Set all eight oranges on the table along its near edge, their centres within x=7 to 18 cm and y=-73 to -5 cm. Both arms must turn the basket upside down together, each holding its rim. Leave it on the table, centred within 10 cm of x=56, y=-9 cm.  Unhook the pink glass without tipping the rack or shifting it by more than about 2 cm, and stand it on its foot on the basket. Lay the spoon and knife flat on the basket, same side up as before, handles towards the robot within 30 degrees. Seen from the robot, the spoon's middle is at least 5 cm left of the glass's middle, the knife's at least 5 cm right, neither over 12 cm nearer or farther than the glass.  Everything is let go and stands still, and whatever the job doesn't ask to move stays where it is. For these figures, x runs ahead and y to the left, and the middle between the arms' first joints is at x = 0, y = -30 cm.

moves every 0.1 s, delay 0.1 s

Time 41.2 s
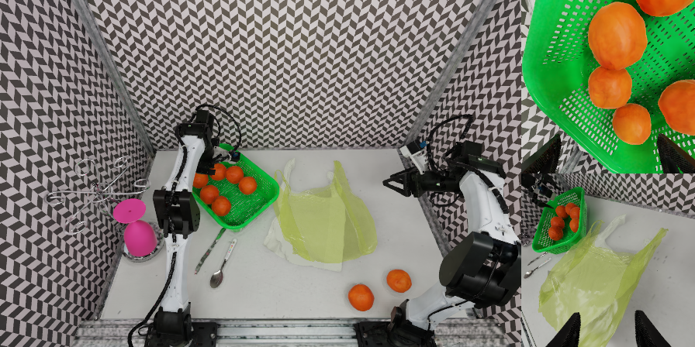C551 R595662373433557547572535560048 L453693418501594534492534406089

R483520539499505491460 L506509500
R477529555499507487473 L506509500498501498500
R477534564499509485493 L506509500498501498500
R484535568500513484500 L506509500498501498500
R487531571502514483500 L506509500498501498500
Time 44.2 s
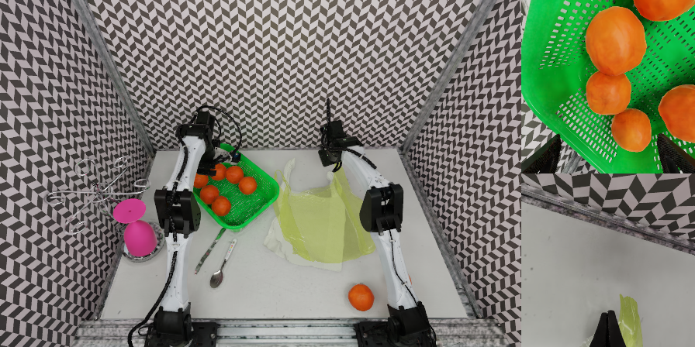C551 R571709438509583555595476521000 L453695419502595533492533406089

R501498505503503498500
R501498505503503498500
R501498505503502498500
R500498505503502498500
R501498505503502498500
R501499505503502498500 L500498500
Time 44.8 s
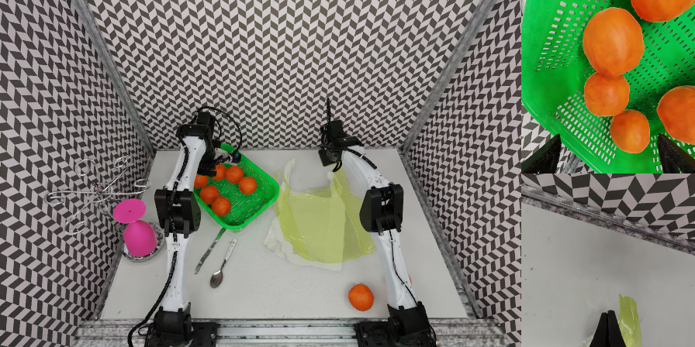C551 R571709438509583555595476521000 L454696418502595532492532406089

R501498505503502498500 L500497501
R501498505503502498500 L500497501
R500508505503502498500 L500497501
R500518506503502498500 L500497501
R500526507503502498500 L500497501
R499525510504502499500 L500497501
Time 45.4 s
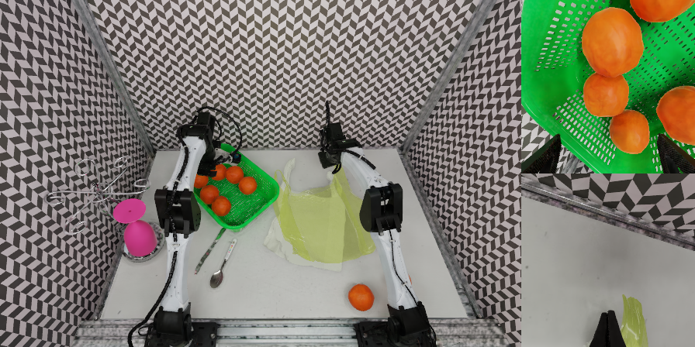C551 R571714438509584554595476521000 L454696418502595532492532405089

R501521512506503499500 L500497501
R504522510506504499500 L500497501
R510520506504506498500 L500497501
R515510504504507498500 L500497501
R517499506506508499500 L500497501
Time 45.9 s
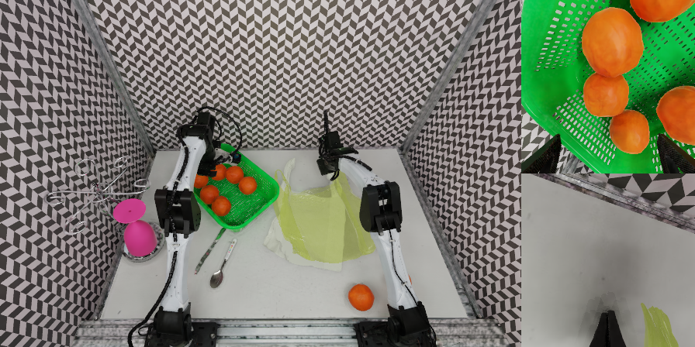C551 R572723437510584553595476521000 L454696418502595532492532405089

R520497504506509499500 L500497501
R524492502506510498500 L500497501
R528492500505511498500 L500497501
R531493498504512497500 L500497501
R532493496503512497500 L500497501
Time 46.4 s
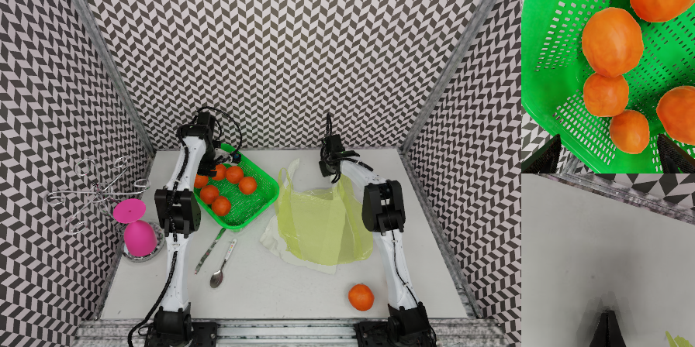C551 R575725437512583555596477515000 L454696418502595532492532405089

R531494495502511497500 L500497501
R531494494502511497500 L500497501
R530494493502511497500 L500498500
R530494492502511497500 L500498500
R529495491502511497500
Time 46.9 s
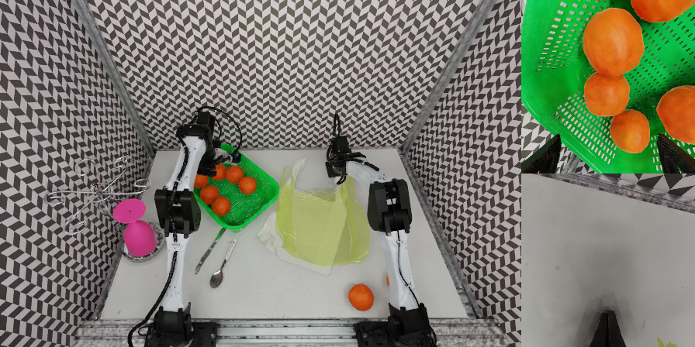C551 R582725435516582554597476507000 L454696418502595532492532406089

R527494492502510497500
R524495493501510497500
R520495495501508497500
R519494495501508497500
R519494493501507497500
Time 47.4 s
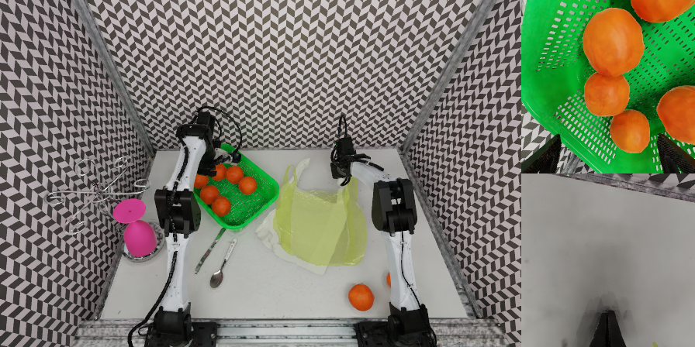C551 R587725433519582553597477500000 L454696418502595532492532406089

R521494492501508496500
R522494492501508496500
R519494494501507496500
R516494496501506497500
R514494497501505497500 L500498501
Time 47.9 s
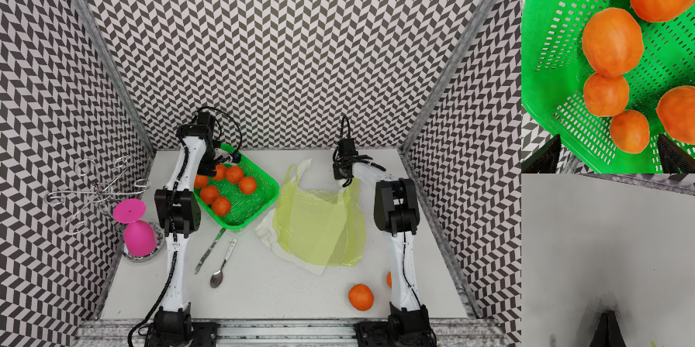C551 R589725431521582553597476497000 L454696418502595532492532405089

R514494497501505497500 L500498501
R514494497501505497500 L500497501
R514494497501505497500 L500498501
R513494497501505497500 L500497501
R513494497501505497500 L500498501
R511494498501504497500 L500498501
R509494498501504497500 L500498501
R508494498501503498500 L500498501
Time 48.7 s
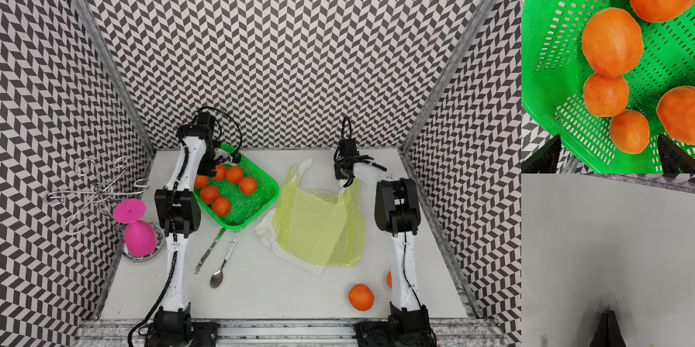C551 R591725431523582552597476496000 L454696418502595532492532405089

R507494498501503498500 L500498501
R507494498501503498500 L500498501
R507494499501503498500 L500498501
R507494499501503498500 L500498501
R507494499501503498500 L500498501
R507494499501503498500 L500497501
R507494499501503498500 L500498501
R505494499501502498500 L500498501
R503495500 L500498501
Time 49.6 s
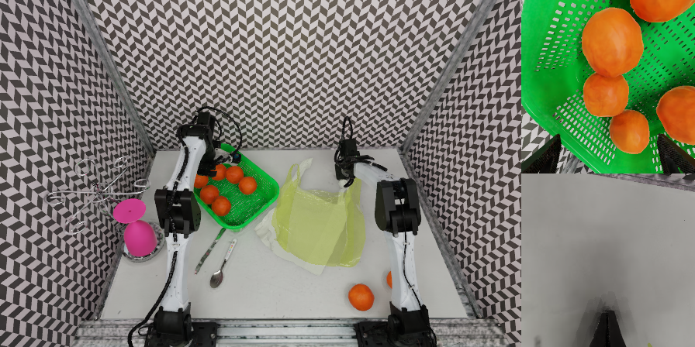C551 R592725430525582551596474493000 L454696418502595532492532405089

R501495501 L500497501
R500495502 L500497501
R499494502 L500498501
R499495502 L500498501
R499495502 L500498501
R499495502 L500498501
R499495502 L500498501
R499495502 L500498501
R499495502 L500498501
R498486504 L505483489504492496460
R496477507 L510469478507485491460
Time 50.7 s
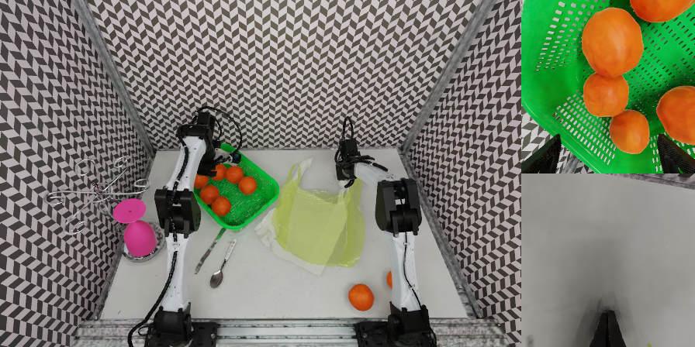C551 R593725430527582551596473493000 L454696418502595531492531405080

R495466509 L515456467510478487460
R495456511503500500500 L519442472517473485460
R496450506 L526452465516475483460
R497448500 L532469455512478482479
R498444494 L537486447508482481500
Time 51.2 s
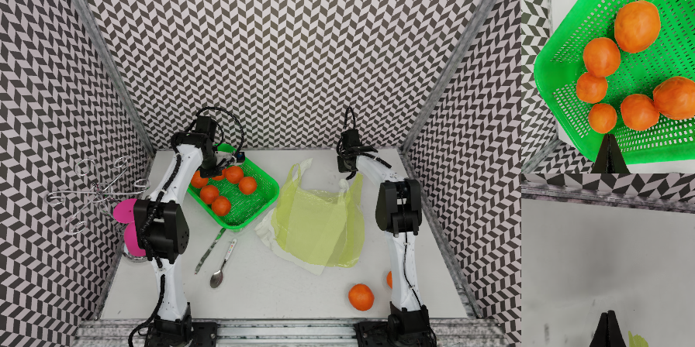C551 R593711432527581552596473492000 L462681397508591542520539410000

R499442490 L539492445508484481500
R499444477501493506500 L540492446508484480500
R500447466502487512500 L540490446508484480500
R500455452503481518500 L539489447508484480500
R497459451506476521500 L537491446508483481500
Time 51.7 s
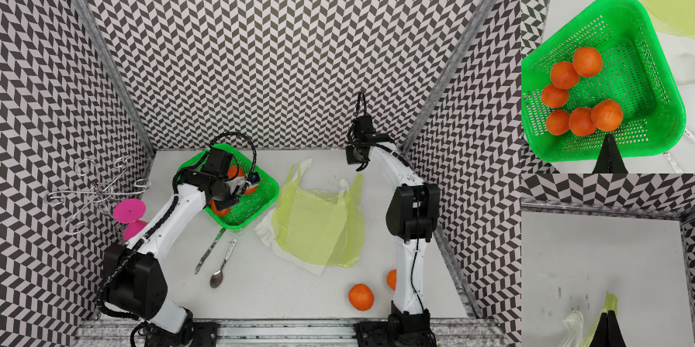C551 R595693422520583552598479496000 L478680371520586547537538415000

R490464452508472524500 L536493446507482481500
R484466456509469525500 L535494447506481481500
R481466456509467525500 L536497450506479481500
R480465453509466526500 L537502452506478481500
R479465449509466526500 L538509460503477481500
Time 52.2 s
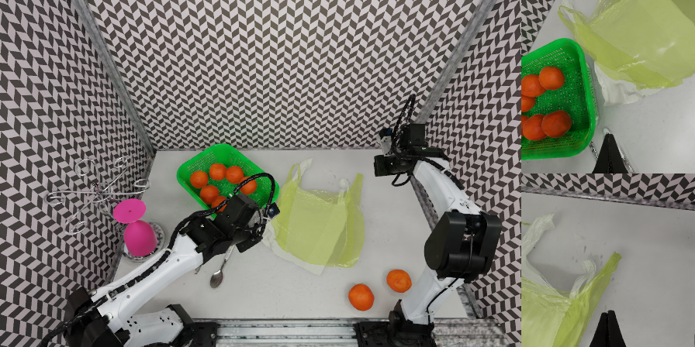C551 R600678399485580558598506518000 L497679342535577553551532420000

R478467443508465527500 L537512467500476480500
R478467440507465527500 L538515476499475480500
R478467437507465528500 L541520479498475480500
R477476455505472522500 L545525480498477480500
R477481474505480516500 L546526481498478479500
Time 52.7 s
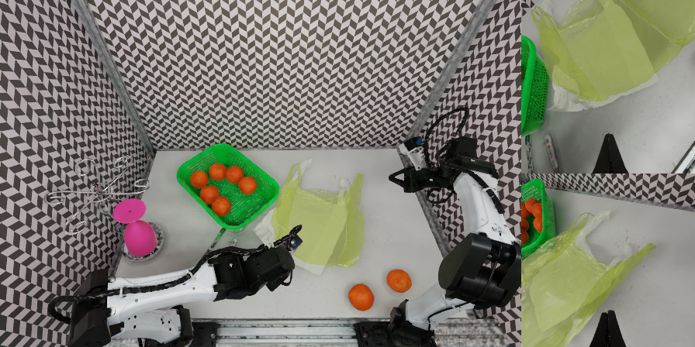C551 R601667375444566551581531549000 L517689320541573555568516428000

R478484490505486510500 L540527490499480480500
R483488497505490507500 L535528498500482482500
R487490501504493506500 L525528509502485486500
R489491503504494505500 L519526514503488490500
R490491503504495505500 L514525517504492492500
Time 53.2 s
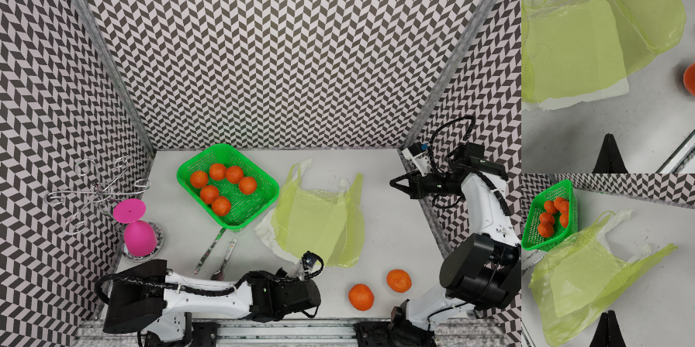C551 R598665372438562547576534555000 L529702315543570557578503437000

R490491504504495505500 L512526519504493494500
R490491504504495505500 L510528520504495496500
R491491504504495505500 L510529521504495497500
R491491504504495505500 L507519516504496497500
R491492504504495505500 L504509511504497497500
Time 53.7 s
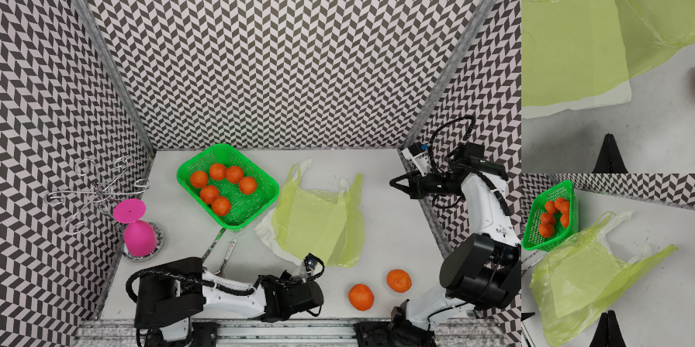C551 R598665372437562548576534556000 L534714319543568560580501441000

R491492504504495504500 L502502509503498497500
R491492504503496504500 L500501508503497499500
R491492504503496504500 L497503508503497500500
R491492504503496505500 L496504508502497501500
R491492504503496505500 L496504508502497501500
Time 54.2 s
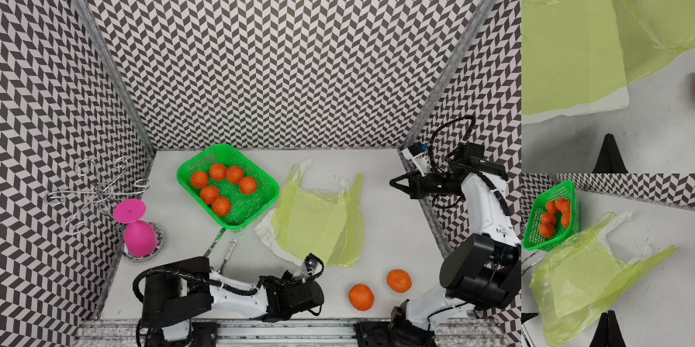C551 R598665372437562548576534556000 L535714319546566560580498440000

R491492503503496505500 L496504507502497502500
R491492503503496505500 L496504507502497502500
R491492503503496505500 L496504507502497501500
R491492503503496505500 L496504507502497501500
R491492503503496505500 L496504507502497501500
R492493503503496504500 L496504507502497502500
R494496503502497503500 L496504507502497502500
R496499502501497502500 L496504507502497502500
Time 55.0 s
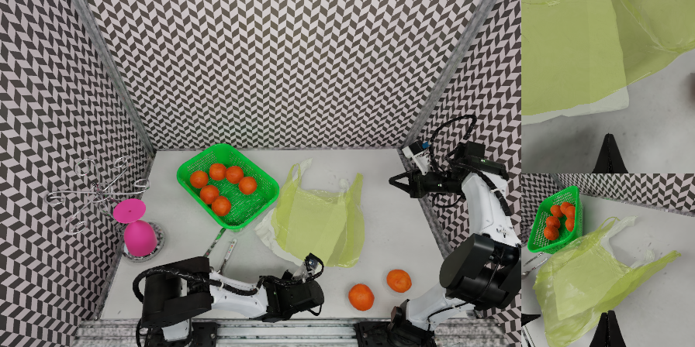C551 R597662373435558548573534559000 L535714319546565560580498440000

R497502502 L496504507502497501500
R498502502 L496504507502497502500
R498503502 L497503506502498501500
R498503502 L497502505502498501500
R499504503 L497502505502498501500
